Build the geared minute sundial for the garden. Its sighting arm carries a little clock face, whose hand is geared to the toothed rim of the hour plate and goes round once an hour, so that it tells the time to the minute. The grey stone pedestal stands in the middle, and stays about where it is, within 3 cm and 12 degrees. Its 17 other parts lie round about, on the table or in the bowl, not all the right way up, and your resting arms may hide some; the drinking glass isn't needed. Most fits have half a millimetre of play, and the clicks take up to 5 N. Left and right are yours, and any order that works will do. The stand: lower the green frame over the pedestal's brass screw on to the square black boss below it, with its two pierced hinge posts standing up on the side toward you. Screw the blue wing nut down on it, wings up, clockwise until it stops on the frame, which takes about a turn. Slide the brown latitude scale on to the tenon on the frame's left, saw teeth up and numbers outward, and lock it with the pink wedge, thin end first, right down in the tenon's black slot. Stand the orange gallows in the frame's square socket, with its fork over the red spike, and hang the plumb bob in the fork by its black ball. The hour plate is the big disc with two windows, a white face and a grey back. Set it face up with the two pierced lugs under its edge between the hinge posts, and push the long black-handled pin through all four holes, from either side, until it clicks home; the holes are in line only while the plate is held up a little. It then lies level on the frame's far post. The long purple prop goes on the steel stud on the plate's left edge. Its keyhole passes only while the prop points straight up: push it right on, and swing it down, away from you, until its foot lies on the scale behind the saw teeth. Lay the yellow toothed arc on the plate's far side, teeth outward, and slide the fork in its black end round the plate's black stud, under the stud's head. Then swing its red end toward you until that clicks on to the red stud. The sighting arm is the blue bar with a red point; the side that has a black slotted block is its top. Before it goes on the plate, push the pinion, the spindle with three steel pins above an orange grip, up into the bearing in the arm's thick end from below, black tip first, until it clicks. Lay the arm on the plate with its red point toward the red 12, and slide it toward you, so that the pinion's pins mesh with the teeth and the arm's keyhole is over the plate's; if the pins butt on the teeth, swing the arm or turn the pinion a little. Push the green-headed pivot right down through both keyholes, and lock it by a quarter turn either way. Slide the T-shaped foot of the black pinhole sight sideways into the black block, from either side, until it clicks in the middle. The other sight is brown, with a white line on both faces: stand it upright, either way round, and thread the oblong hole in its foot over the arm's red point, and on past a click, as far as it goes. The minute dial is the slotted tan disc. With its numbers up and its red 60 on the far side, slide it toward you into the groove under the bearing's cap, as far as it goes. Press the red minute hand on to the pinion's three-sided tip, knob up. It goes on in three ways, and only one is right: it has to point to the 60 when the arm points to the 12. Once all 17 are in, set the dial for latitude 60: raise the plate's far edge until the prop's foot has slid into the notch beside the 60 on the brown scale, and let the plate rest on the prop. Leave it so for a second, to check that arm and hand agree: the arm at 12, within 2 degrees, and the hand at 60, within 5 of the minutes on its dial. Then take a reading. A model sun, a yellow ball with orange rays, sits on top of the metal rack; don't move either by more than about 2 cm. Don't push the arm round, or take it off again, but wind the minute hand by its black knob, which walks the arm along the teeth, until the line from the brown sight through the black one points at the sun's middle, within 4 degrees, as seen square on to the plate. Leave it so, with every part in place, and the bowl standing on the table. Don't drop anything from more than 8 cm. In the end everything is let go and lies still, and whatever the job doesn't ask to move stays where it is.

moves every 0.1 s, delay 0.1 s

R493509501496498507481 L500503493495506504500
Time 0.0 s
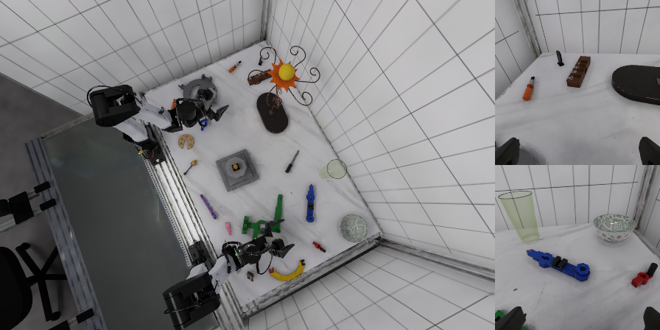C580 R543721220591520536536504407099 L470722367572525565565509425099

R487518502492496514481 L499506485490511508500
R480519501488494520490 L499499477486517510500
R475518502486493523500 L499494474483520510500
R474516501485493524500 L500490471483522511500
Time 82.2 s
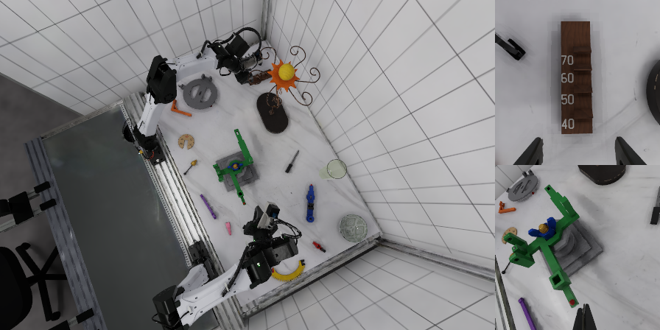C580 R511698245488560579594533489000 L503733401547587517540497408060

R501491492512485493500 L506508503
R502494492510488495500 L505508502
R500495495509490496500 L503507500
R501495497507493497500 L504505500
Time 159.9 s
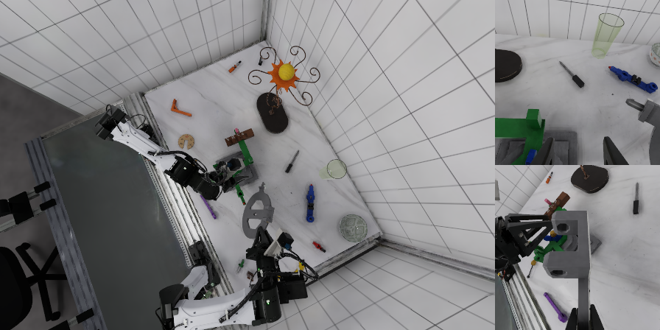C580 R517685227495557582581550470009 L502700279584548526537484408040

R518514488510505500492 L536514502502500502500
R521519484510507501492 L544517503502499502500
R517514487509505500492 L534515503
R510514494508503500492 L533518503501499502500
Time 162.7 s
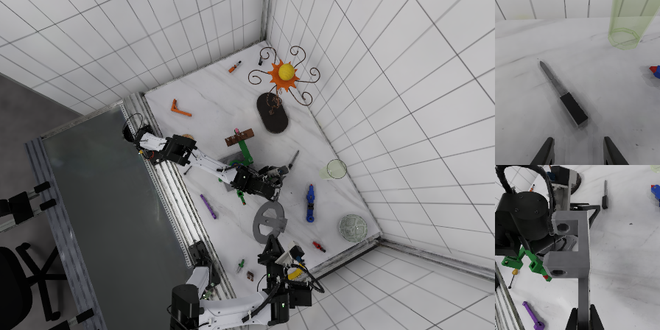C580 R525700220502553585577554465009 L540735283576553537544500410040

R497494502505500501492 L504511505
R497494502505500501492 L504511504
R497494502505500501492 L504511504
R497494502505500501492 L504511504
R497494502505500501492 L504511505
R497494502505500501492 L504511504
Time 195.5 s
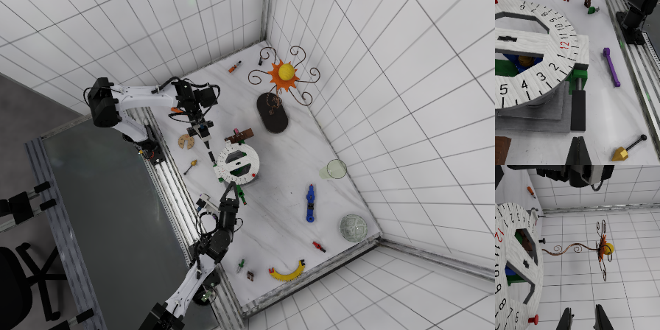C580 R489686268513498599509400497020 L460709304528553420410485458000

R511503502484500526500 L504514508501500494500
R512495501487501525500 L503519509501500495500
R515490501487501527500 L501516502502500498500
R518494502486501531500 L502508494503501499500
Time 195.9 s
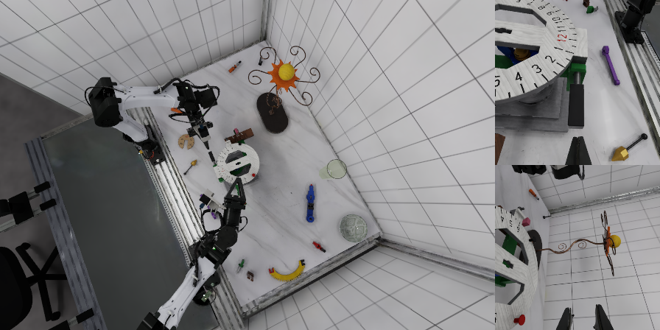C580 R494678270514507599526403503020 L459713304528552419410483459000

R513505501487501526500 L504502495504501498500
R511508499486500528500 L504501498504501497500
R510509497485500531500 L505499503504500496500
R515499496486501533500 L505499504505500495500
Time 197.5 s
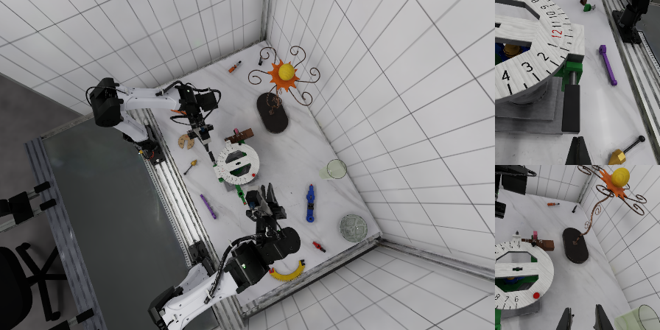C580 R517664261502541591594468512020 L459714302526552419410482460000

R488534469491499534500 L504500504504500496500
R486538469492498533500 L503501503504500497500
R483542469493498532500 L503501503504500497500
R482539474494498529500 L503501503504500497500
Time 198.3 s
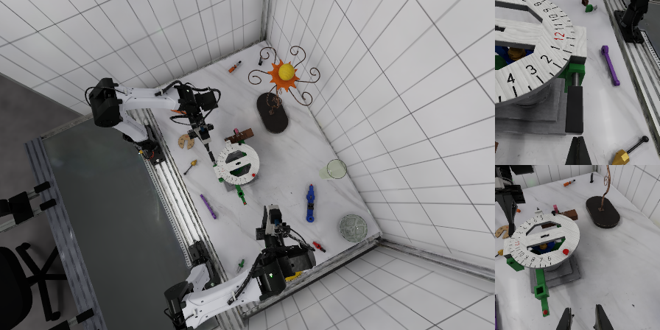C580 R520684245489551585599507508020 L460714303528553419410485459000

R482522487499499516500 L501502502
R483519491500498515500 L500502502
R484518494500498514500 L500502501
R484519494500499514500
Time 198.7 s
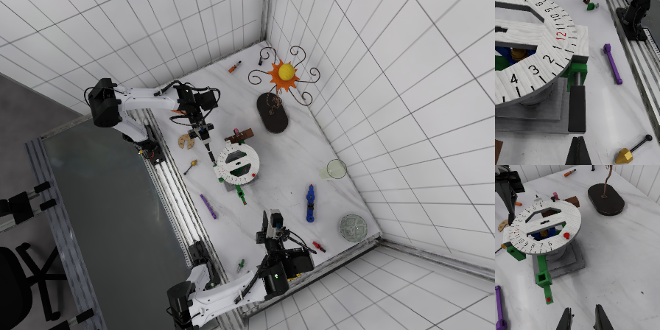C580 R519690242487553584599512507020 L460714303528553420410486459000

R484518494500499514500
R486516494501499513500
R488513495501499512500
R487514495501500512500
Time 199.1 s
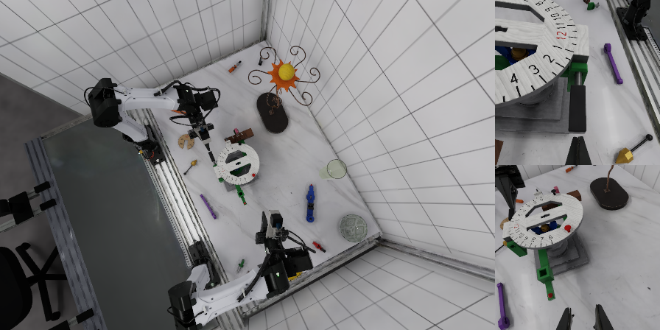C580 R519693241486553583599515507020 L460714303528553420410486459000

R486515495501500512500
R486511496501500512500
R487507496501499511500
R487504497501499511500
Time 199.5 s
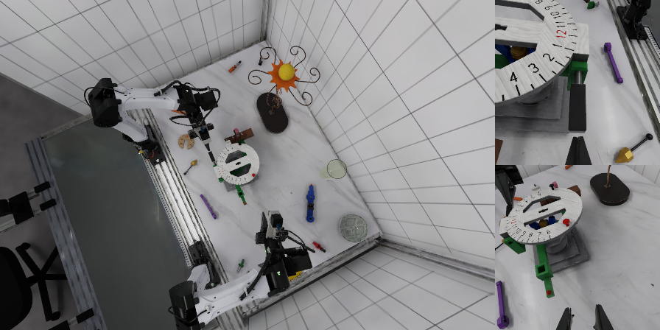C580 R519695241486554583598516507020 L460714303528554420410486459000

R487504497501499511500
R487503497501499511500
R487503497501499511500
R486503497501499511500
R487503497501500511500
R486502497501500511500
R486502497501500511500
R486502497501500511500
R486502497501499511500
R486502497501499511500
R487502497501500510500
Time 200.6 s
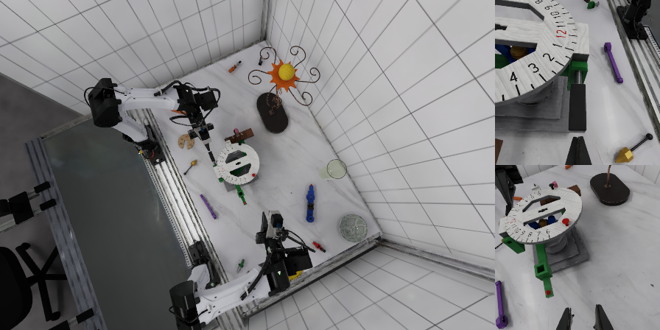C580 R519696241485553583598516507020 L460714303528554420410486459000

R488502497501500510500
R488503497501500510500
R487503497501500510500
R487503497501499510500
R487503497501499510500
R487503497501499510500
R488502498501500510500
R488503498501500510500
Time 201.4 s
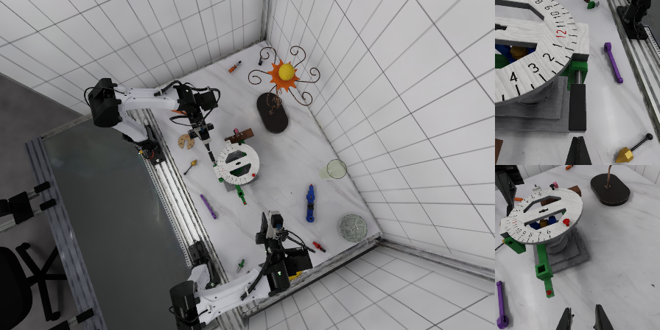C580 R519696241485553584598516507020 L460714303528554421410486459000

R488503498501500510500
R487503498501499510500
R487503497501499510500
R487503497500500510500 L501500499501500500500
R488503497501500510500 L503501499
R488503498501500510500 L503502498
R487503497500500510500 L503502496501500499500
R487503497500500510500 L504500494
R487503498500499510500 L504498493
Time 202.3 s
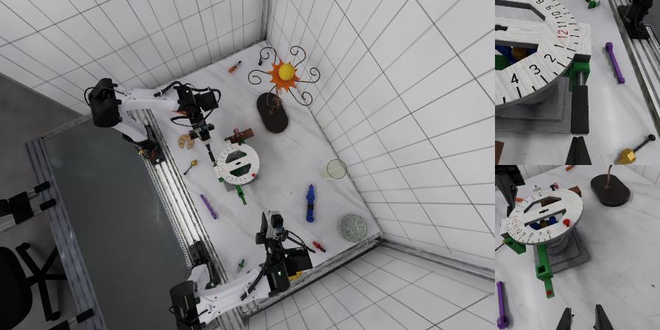C580 R519695241485553584598516507020 L461715302528554421410486459000

R487503498500499510500 L504496495
R487503498500500510500 L504495494500500498500
R488503498500500510500 L504495493
R488503498500500510500 L504495491
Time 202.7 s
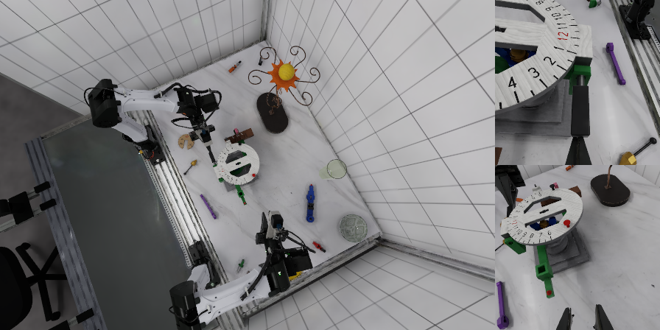C580 R519695241485553584598516507020 L461715301528555421410487459000

R487503497500499510500 L504495491
R487503497500499510500 L504495491
R488503498500500510500 L504495491499501499500
R488503498501500509500 L503494491498501498500
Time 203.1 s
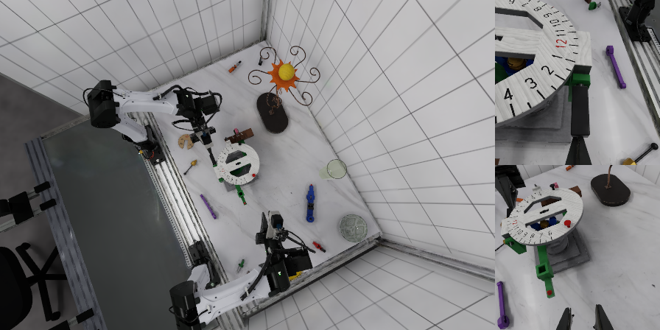C580 R519696241485553584598517507020 L462714299528554421410487459000

R488503498501500509500 L502492491497502497500
R488503498500499510500 L502491491496502497500
R488502498501499509500 L502490490496503496500
R488502498501500509500 L502489488495503496500
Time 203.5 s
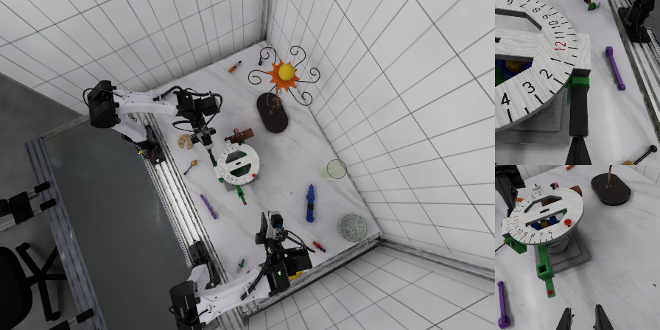C580 R518696241485553584598517507020 L462714298528554421410486459000

R489502498501500509500 L502487487494504495500
R488502498501500509500 L502486486493504495500
R488502498501499509500 L502484484493505494500
R488502498501499509500 L503483483492505493500
R488502498501500509500 L503482482491506493500
R488502498501500509500 L503480480490506492500
R488502498501500509500 L500500500500500500500
R488502498501499509500
R488502498501499509500
R488502498501500509500
R483506497495497503516 L494495511498500501500
R478511496489495497516 L488490522497501502500
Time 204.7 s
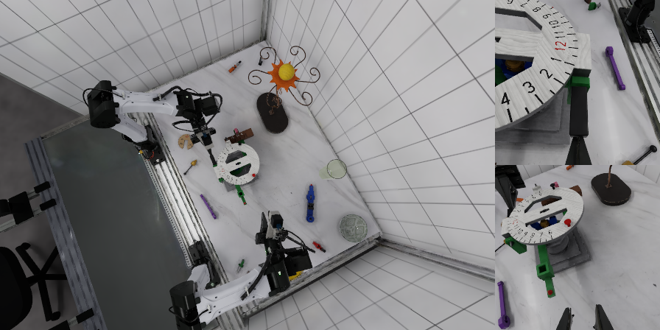C580 R518696241485553583598517507027 L462714298528555421410486459000

R469516495484493494509 L492483533496496503500
R462519493482491493500 L501478537495492503500
R464518491483492494500 L503478529494492502500
R465521490483493495500 L506477528493489503500
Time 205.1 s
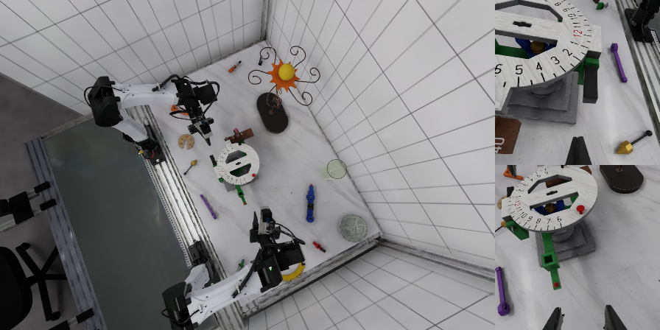C580 R511699241485565574599508513036 L461710311533555423414484451000

R464524490482493495500 L508476530492487504500
R463523491482493495500 L510475532492485504500
R463522491482494495500 L510474534493484504500
R464522490482495496500 L508475535493483504500
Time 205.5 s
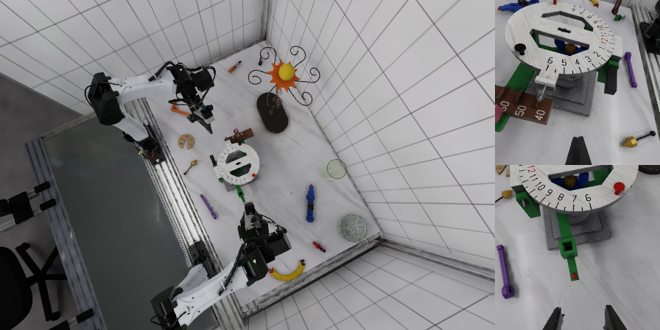C580 R501705242485576563598500522036 L464704321544553427422482440000

R467522489483496497500 L506477532494484504500
R465523488481496496500 L505481531494485503500
R461526487479495495500 L504483529495487503500
R469521487483497497500 L503487520495491502500
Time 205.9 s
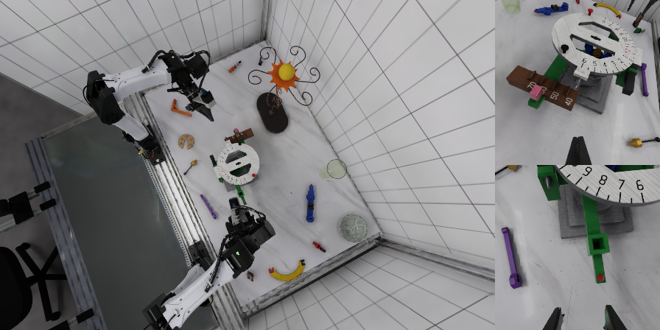C580 R491710242487586550595496531036 L465698332554553434433479429000

R470521486483498497500 L503491511496495501500
R469523485482498496500 L502496503496498501500
R471521487484498497500 L502497501496498501500
R469521486483498496500 L502497501496498501500
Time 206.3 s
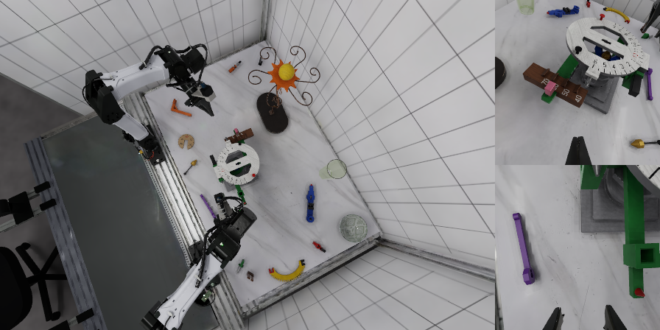C580 R480715243489592538591495540036 L466697334556553436436478426000

R470522486482498494500 L502497501496499501500
R473520486484498495500 L502497501497499500500
R473523485483498496500 L502497501
R477525485483499495500 L502497501
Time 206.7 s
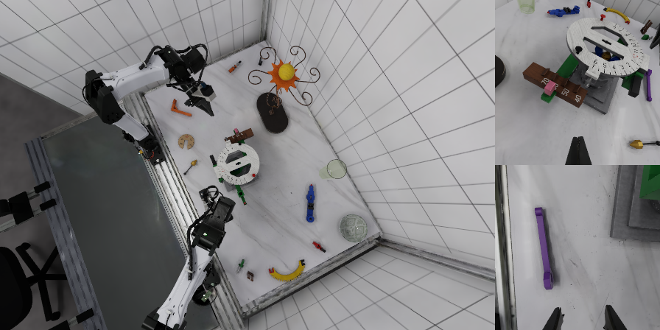C580 R472719243493596528589493546036 L466697334556553436437477426000

R474527487482497496500 L502497501
R477527486483497497500 L502497501
R484524486485499497500 L502497501
R487521486488499497500 L502497502
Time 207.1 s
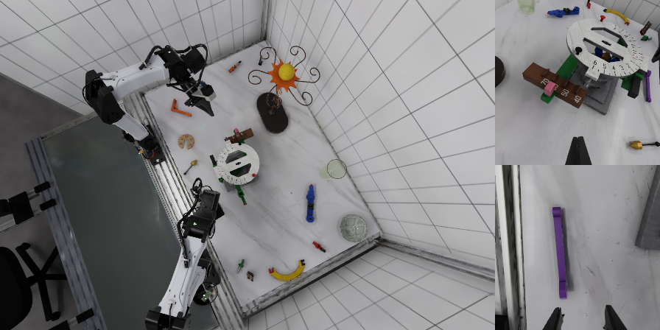C580 R463726244496599516584495553036 L466697334556552435437476426000

R489518486489499498500 L501497502
R491515486490499498500 L501497501
R495512485490500499500
R497513485491499499500
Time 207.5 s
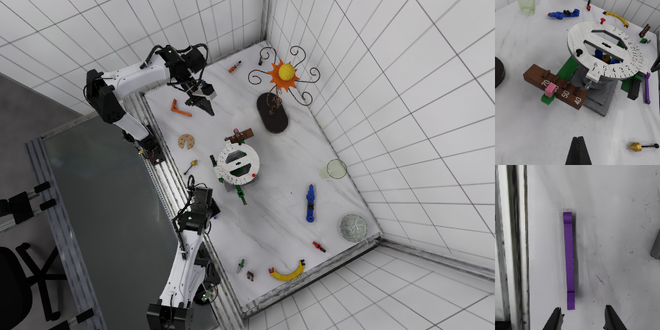C580 R460729244497599514583495555036 L466697335556551435437475426000

R498514484492500500500
R498513484492499500500
R498514483492499501500
R497514483491499501500
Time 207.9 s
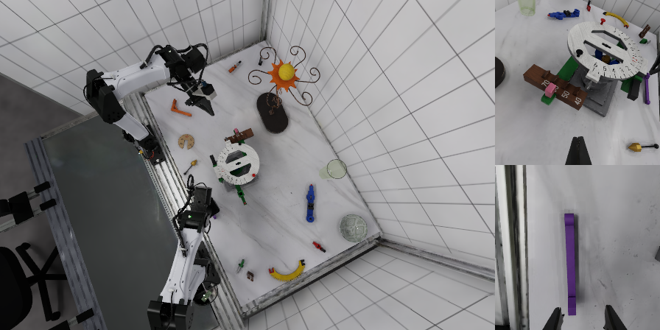C580 R460730245497599513583495555036 L466696335556551435437476426000

R497513482491499501500
R497511483491499501500
R497508483492499501500
R497508483492499501500
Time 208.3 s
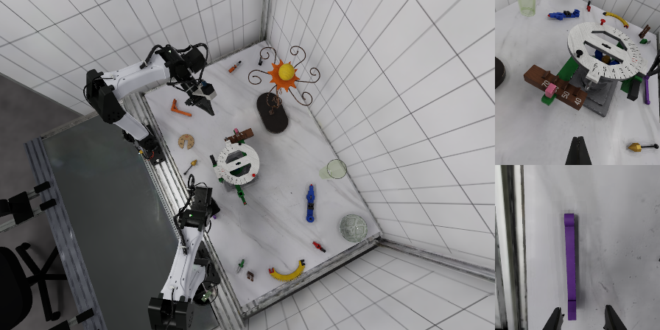C580 R460732244497599512583496555036 L466696335556551435437475426000

R497507482492499501500
R497507482492499501500
R497507482492499501500
R497507482492499501500
R497507482492499501500
R498506483492499501500
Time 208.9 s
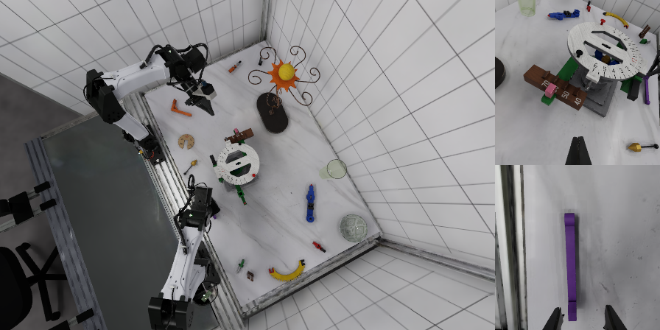C580 R460733244497599511583496556036 L466696335556551435437475426000

R498504487494500501500
R499502491496500500500
R499502494
R499501495
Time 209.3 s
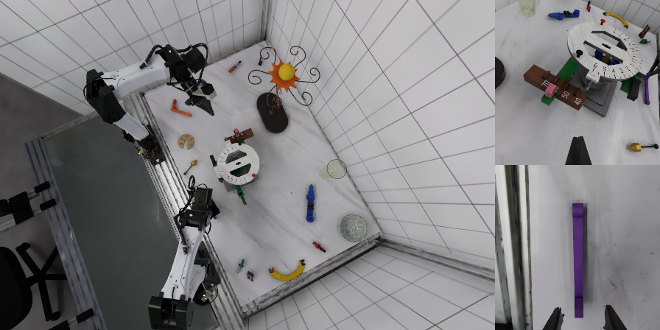C580 R460733242497600508583498556036 L466696335556551435437475426000

R499501495
R500501495
R500501495
R500501496
R500501496
R500501496
R500501496
R500501496
R500501496
R501501497
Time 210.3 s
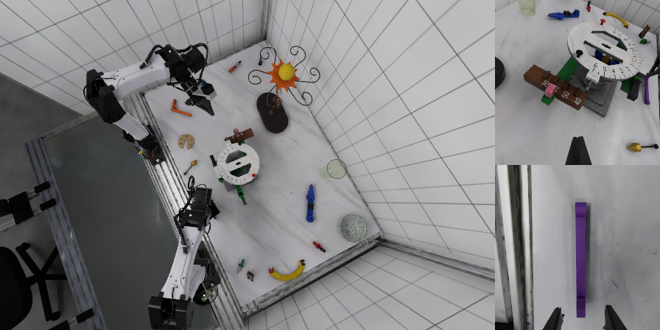C580 R459734241496600507583499556036 L466696335556551435437475426000

R501501498
hold
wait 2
R502506503501500499500
R503511506502500498500
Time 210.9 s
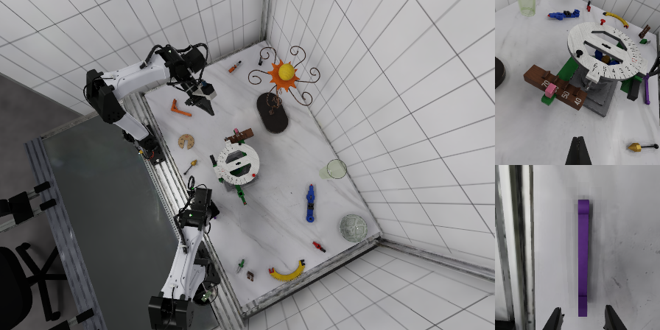C580 R459734240496600506583500556036 L466696335556551435437475426000

R503517507503500499500
R502517510504500499500
R501515511504500499500
R501511511505500499500
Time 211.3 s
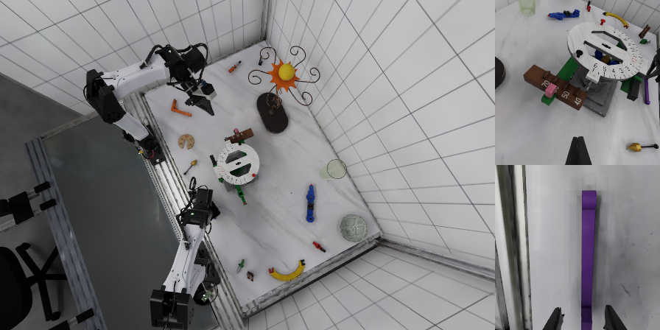C580 R459740239497600504583500556036 L466696335556551435437475426000

R501509510504500499500
R501507507503500500500
R501507507
R500506505
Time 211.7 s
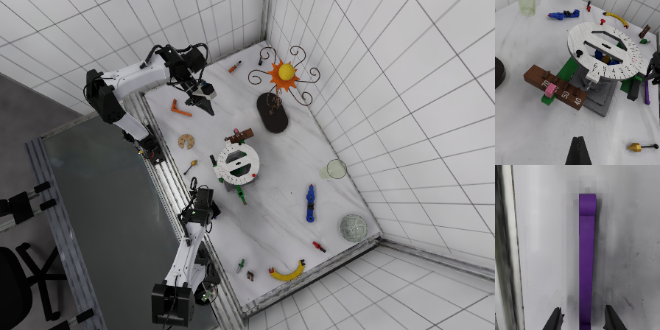C580 R459743240497600504583500556036 L466696335556551435437475426000

R500506503501500500500
R500505503
R500504503
R500502504
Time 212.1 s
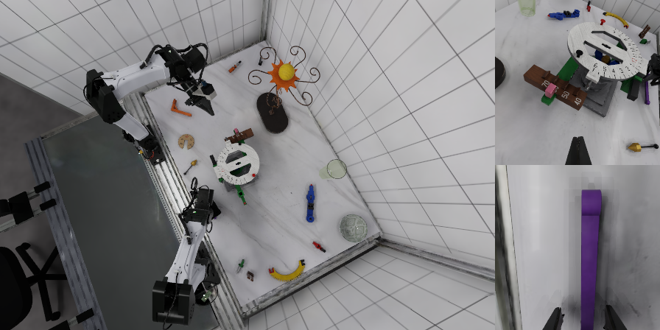C580 R459745239497600503583501556036 L466696335556551435437475426000

R500500505
R501499506
R500499505
R500499505
R500499505
R500499505
R500499505
R500499505
